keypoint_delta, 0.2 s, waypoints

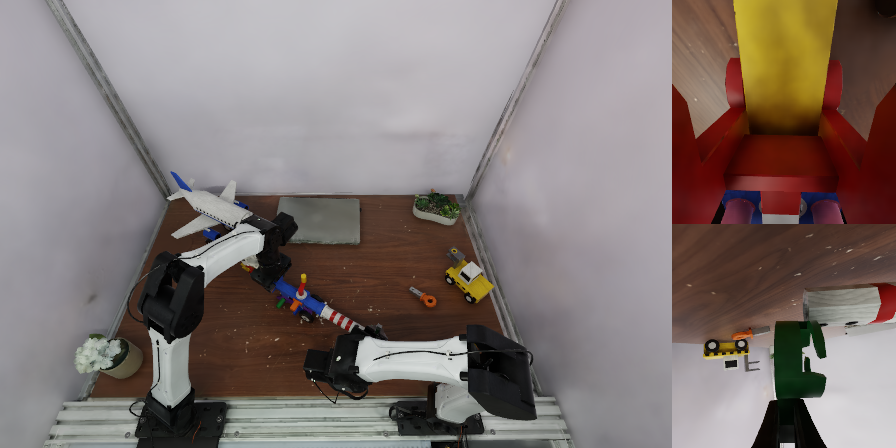R 104 769 288, 35 61 71, -86 -11 51, 11. L -174 831 456, -3 100 2, 51 0 86, 52. Camera 896, 0 78 63, 100 -1 0

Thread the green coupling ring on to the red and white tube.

R520490492501499500520504489 L503503500498501481511500505
